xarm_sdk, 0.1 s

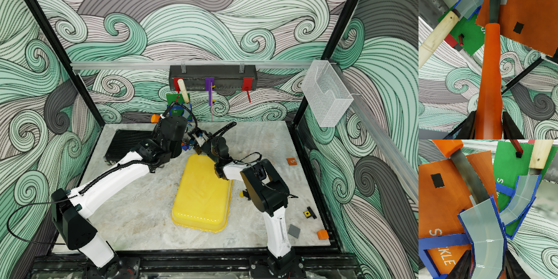R 499 17 208, 75 66 1, 63 -72 29, 34. L 422 118 365, 92 32 -23, -37 54 -76, 28. Camera -126 -55 908, 64 0 -77, -1 -100 0
right.set_servo_cartesian([499.3, 17.5, 208.2, 87.2, -73.2, 134.2])
right.set_gripper_position(320)
left.set_servo_cartesian([422.0, 117.8, 365.0, -106.6, 37.8, -80.9])
left.set_gripper_position(262)

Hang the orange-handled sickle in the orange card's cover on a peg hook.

right.set_servo_cartesian([497.7, 19.5, 214.0, 83.6, -73.3, 138.1])
right.set_gripper_position(0)
left.set_servo_cartesian([425.1, 111.8, 353.1, -109.8, 41.7, -83.0])
left.set_gripper_position(0)
